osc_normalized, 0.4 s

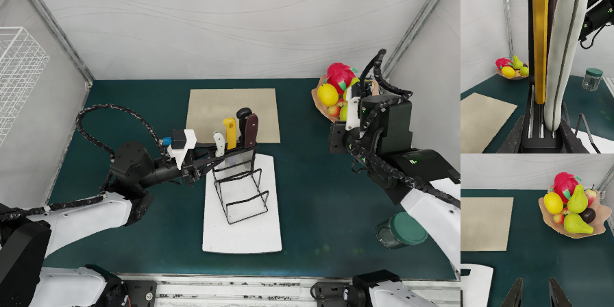R 357 -255 223, 79 -1 -61, -1 -100 0, 26. L 295 40 209, 33 -94 0, -94 -33 1, 32. Camera 5 -10 712, 50 3 -87, 1 -100 -3

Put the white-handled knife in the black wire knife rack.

[0.000, 0.000, 0.000, 0.000, 0.000, 0.000, 0.43, 0.000, 0.000, -0.006, 0.000, 0.021, -0.006, -0.12]
